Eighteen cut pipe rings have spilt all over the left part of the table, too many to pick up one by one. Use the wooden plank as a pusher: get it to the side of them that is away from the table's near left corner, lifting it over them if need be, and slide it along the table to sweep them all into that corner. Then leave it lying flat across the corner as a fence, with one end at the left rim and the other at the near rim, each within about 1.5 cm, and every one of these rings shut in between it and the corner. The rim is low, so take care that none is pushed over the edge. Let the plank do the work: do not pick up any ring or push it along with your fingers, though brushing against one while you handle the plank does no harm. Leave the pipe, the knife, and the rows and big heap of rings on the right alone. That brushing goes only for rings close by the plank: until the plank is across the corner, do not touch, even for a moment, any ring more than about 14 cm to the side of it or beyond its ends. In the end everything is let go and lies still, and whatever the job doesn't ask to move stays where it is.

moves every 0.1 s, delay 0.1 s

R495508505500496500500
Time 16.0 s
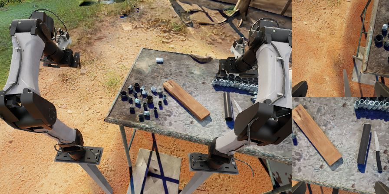C548 R590608384503589545600500493092 L414604396502588548600501494092

R489516511500493500500
R483526518501488500500
R478529523502484500500
R480523524504485500500
R479521526505484500500
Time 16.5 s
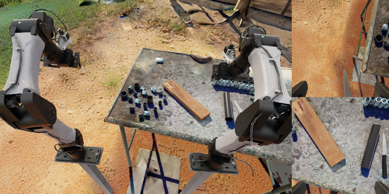C548 R586617387499591542600500503092 L414604396502588548600501494092

R477524529505483501500
R476528529504483501500
R475530530504482502500
R474529530505481502500
R474527530505481502500
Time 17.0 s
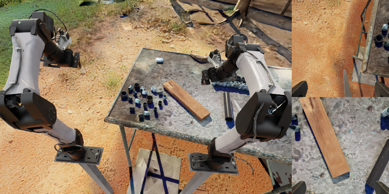C548 R578628395491590542598499522092 L414604396502588548600501494092

R474529529505482502500
R474531528504482502500
R475530526504484502500
R475531525504485502500
R476533524504486502500
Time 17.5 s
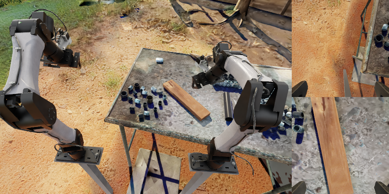C548 R571641404483590540591499541092 L414604396502588548600501494092

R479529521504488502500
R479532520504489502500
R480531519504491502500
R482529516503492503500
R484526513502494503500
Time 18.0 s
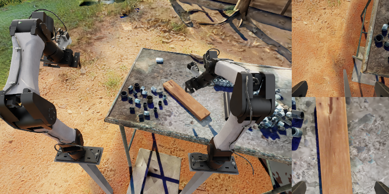C548 R564655411478589539586498552092 L414604396502588548600501494092

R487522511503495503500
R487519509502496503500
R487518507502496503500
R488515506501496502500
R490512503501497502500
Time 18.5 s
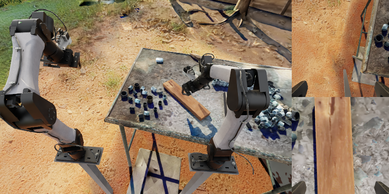C548 R562662414477589540585497553092 L414604396502588548600501494092

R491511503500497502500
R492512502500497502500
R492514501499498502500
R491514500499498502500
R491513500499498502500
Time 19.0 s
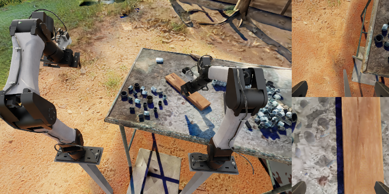C548 R561664416477588541584497554092 L414604396502588548600501494092

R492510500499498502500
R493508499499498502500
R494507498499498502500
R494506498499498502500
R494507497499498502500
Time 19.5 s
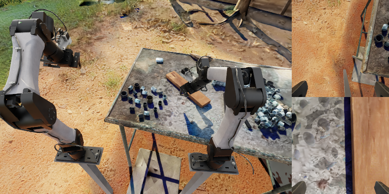C548 R561666416477588541584497554092 L414604396502588548600501494092

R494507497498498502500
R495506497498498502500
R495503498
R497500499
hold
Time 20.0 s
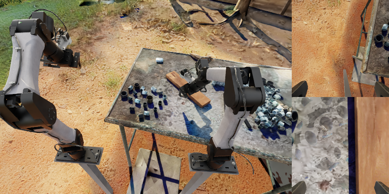C548 R559668416475588540583499555092 L414604396502588548600501494092

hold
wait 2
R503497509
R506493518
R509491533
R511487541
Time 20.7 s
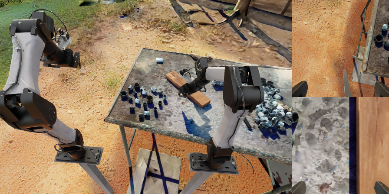C548 R559668418474588539582499557092 L414604396502588548600501494092

R513488534
R514493526
R512496519
R511497518
R510496515
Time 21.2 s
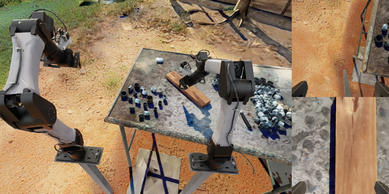C548 R561666432474587541582498557092 L414604396502588548600501494092

R510496512
R509495509
R508499506
R508502504
R508504504
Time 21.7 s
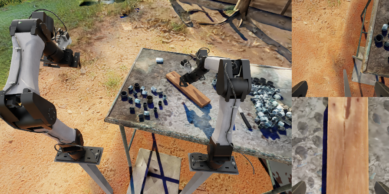C548 R562667436474588540582498557092 L414604396502588548600501494092

R508504506
R508501507
R507497507
R507494507
R507493507
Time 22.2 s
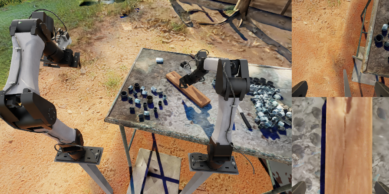C548 R562670436474589538582500557092 L414604396502588548600501494092

R507494507
R506496504
R503500500
R501502497
R500502497
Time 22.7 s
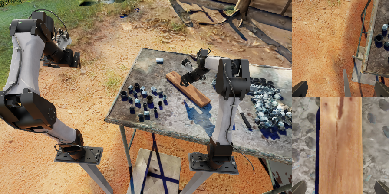C548 R564668439474588540583498556092 L414604396502588548600501494092

hold
hold
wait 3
R500506501
R501514501501501500500
R501519501
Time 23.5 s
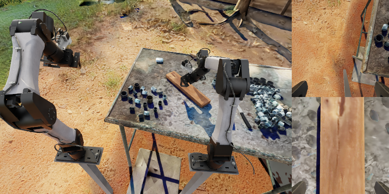C548 R564669438474588539583500556092 L414604396502588548600501494092

R501521501
R501522500
R501518500
R501516501
R501515501
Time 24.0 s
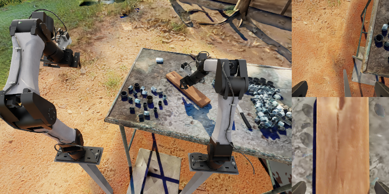C548 R564673438474589539583500556092 L414604396502588548600501494092

R501516500
R501515499
R501514499
R501513499
R501511499
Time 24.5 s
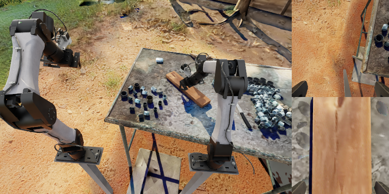C548 R564676439474588539583499556092 L414604396502588548600501494092

R501510498
R501509498
R501508498
R500509497
R500507498
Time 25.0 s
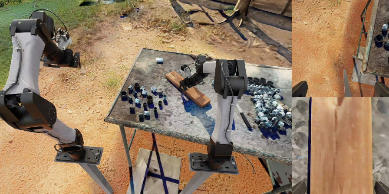C548 R564677438474588540583499556092 L414604396502588548600501494092

R500503500
R500500502
hold
hold
hold
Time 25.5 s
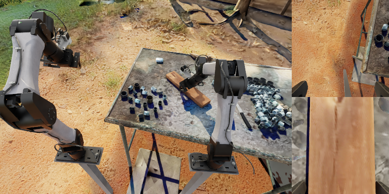C548 R564678438474588541583498556092 L414604396502588548600501494092

hold
R500500499499500500460
R500500499500500500460
R500500498499500501475
R500500499499500500475
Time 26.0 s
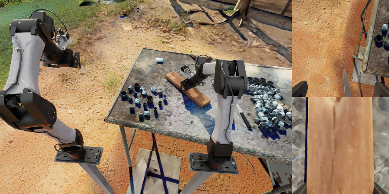C548 R565679438474588541583498556076 L414604396502588548600501494092

R500500499499500500474
R499490499
R499480498
R499466498
R499453499
R499445500
R499438504504500500490
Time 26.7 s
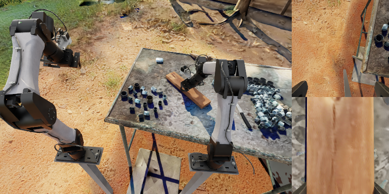C548 R565678436474590535583502556076 L414604396502588548600501494092

R499441508507500500490
R499444511509500500490
R499445513510500500490
R499446514511500500490
R499446515512500500490
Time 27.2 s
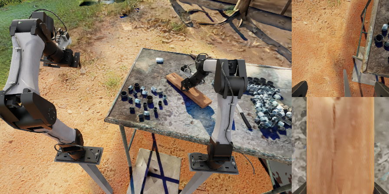C548 R565676434474592531583505556076 L414604396502588548600501494092

R499447516512500500490
R499448516512500500490
R499450518513500500490
R499454519514500501490
R499463518514500501490
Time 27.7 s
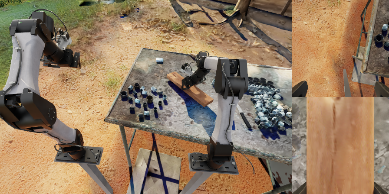C548 R565669434475592531583504555076 L414604396502588548600501494092

R499476514510499501490
R498490511506499501490
R498501509504499501490
R498504507
R498505506
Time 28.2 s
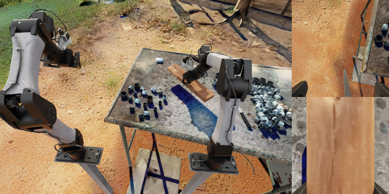C548 R565662437475589538583499555076 L414604396502588548600501494092

R498505504
R498506501
R498507499
R499508498
R499508497
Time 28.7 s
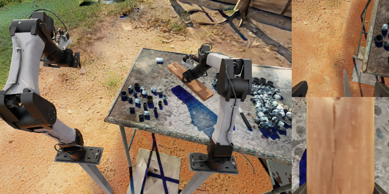C548 R565661439474587541583498556076 L414604396502588548600501494092

R500508497
R500509497
R491508501
R482508504497501499490
R471508510496502499490
R461505517497503499490
R467498518498503498490
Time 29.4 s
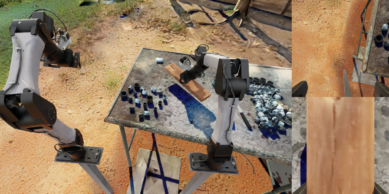C548 R559664439473588539582500557076 L414604396502588548600501494092

R470493518499505498490
R474492518498507497490
R478496516497508496490
R484511513495508496490
R487523507493507497490
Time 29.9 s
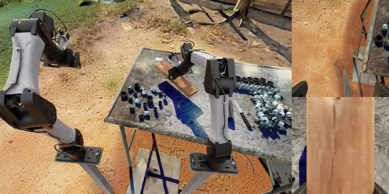C548 R542663448471587540582501557076 L414604396502588548600501494092

R495524502493506497490
R501525499494506497490
R504519498497505497490
R505515499499505498490
R503516496499504498490
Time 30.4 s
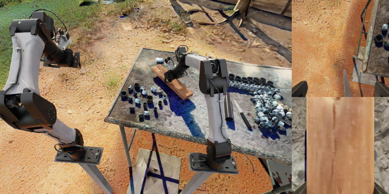C548 R539671448471589535583505555076 L414604396502588548600501494092

R502516493499504497490
R501512493499503497490
R500507495500503497490
R499503496501503497490
R499501497502503498490
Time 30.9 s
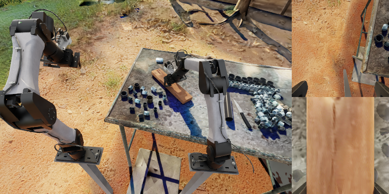C548 R538678445471590533583506555076 L414604396502588548600501494092

R500501495501503497490
R500502494501503498490
R500502494500503498490
R500501494499503498490
R500501494499503498490
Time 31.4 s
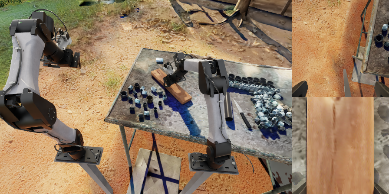C548 R538678445472589536584504555076 L414604396502588548600501494092

R501501494499503498490
R500501494499503498490
R501501494498503499490
R501501494498503500490
R501501494497502500490
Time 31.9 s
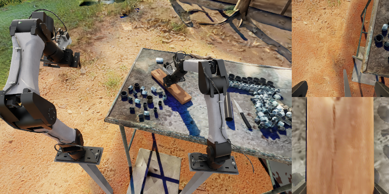C548 R538678445474589537584502554076 L414604396502588548600501494092

R502501494497502500490
R502501495
R503501495
R503501495
R503501495
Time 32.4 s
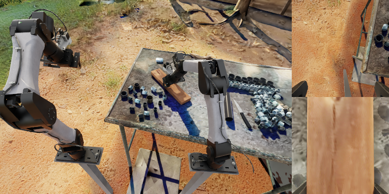C548 R537678445474589537585503553076 L414604396502588548600501494092

R499501493
R495500492
R486500488498500500490
R479500485
R472500482499498500490
R467499482500497501490
R465500482501497501490
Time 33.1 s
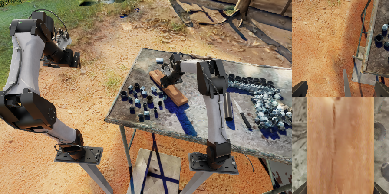C548 R532678440474590536586505550076 L414604396502588548600501494092

R466500485501497501490
R466499487502497501490
R467500488502498501490
R467500487502498501490
R466500487502498501490
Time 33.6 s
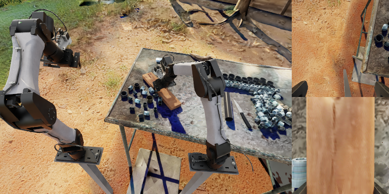C548 R520678433473590534585506552076 L414604396502588548600501494092

R466500486503498501490
R466500486503498501490
R466500485503498501490
R466499486503498501490
R467499485503499501490
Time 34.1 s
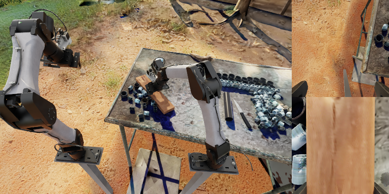C548 R509678426473590534585506552076 L414604396502588548600501494092

R467499485503499501490
R469499485503500501490
R470499485503500502490
R473500486503501501490
R476500487504501500490
